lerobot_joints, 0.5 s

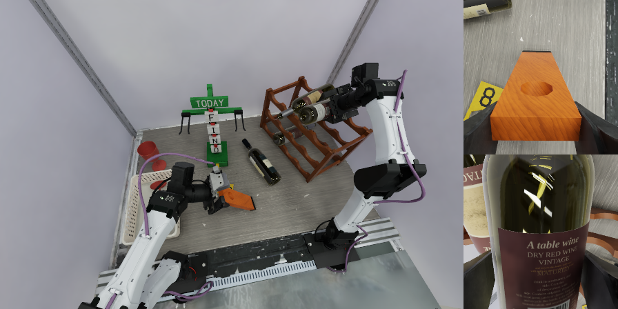R joints -11 109 129 -72 0 70, 457 -361 301, 59 -12 -80, -80 -20 -57, 74. L joints -23 62 52 -39 51 42, 195 97 202, 8 -88 -47, -100 -9 0, 62. Camera -27 107 824, 53 -8 -84, -17 -99 -1
{"right_j1.pos": -11.1, "right_j2.pos": 109.5, "right_j3.pos": 129.0, "right_j4.pos": -72.0, "right_j5.pos": 0.1, "right_j6.pos": 69.7, "right_grip.pos": 84, "left_j1.pos": -23.0, "left_j2.pos": 62.1, "left_j3.pos": 52.3, "left_j4.pos": -39.0, "left_j5.pos": 51.1, "left_j6.pos": 41.7, "left_grip.pos": 70}

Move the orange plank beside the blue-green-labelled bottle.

{"right_j1.pos": -10.7, "right_j2.pos": 103.9, "right_j3.pos": 115.3, "right_j4.pos": -62.4, "right_j5.pos": 0.8, "right_j6.pos": 69.4, "right_grip.pos": 66, "left_j1.pos": -23.0, "left_j2.pos": 62.1, "left_j3.pos": 52.3, "left_j4.pos": -39.0, "left_j5.pos": 51.1, "left_j6.pos": 41.7, "left_grip.pos": 45}
